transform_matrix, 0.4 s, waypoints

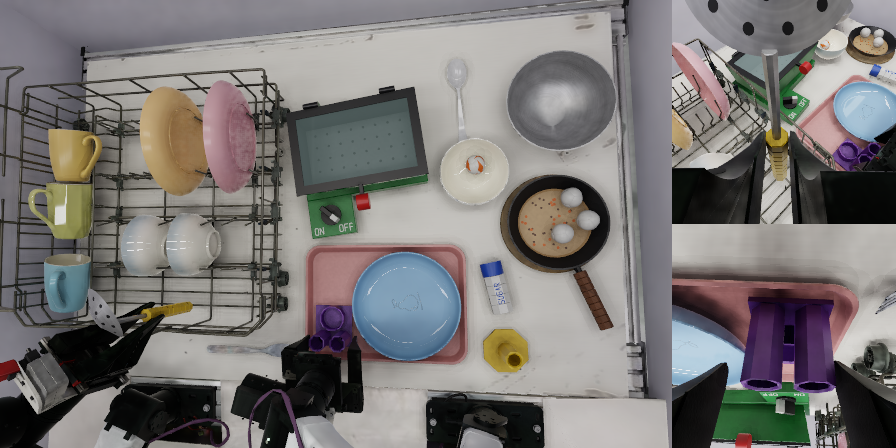R 134 -38 66, 17 -5 -98, 0 100 -5, 84. L 215 157 331, 70 -70 -13, -71 -71 -1, 16. Camera 288 -206 876, 8 19 -98, 0 -98 -19
right matrix: -0.985 -0.002 0.172 0.134 -0.011 0.999 -0.053 -0.038 -0.172 -0.055 -0.984 0.066; gripper: 0.084
left matrix: 0.088 -0.707 0.702 0.215 -0.096 -0.707 -0.700 0.157 0.992 -0.006 -0.129 0.331; gripper: 0.016

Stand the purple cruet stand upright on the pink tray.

right matrix: -0.984 0.000 0.176 0.129 -0.001 1.000 -0.006 -0.029 -0.176 -0.006 -0.984 0.100
left matrix: 0.088 -0.706 0.703 0.215 -0.095 -0.708 -0.700 0.157 0.992 -0.005 -0.129 0.332; gripper: 0.000
